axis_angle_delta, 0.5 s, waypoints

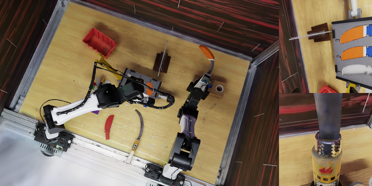R 513 -330 130, 91 -19 -36, -20 -98 0, 23. L 341 -45 276, 56 -25 -79, -79 13 -60, 55. Camera 69 -144 1469, 20 7 -98, 33 -94 0

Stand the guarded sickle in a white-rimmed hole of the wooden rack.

right position: 0.6 0.7 -0.1; rotation: -0.13 -0.67 0.73 0.9; gripper: 0.0
left position: 0.0 0.0 0.1; rotation: 0.72 0.35 0.61 0.5; gripper: 5.6
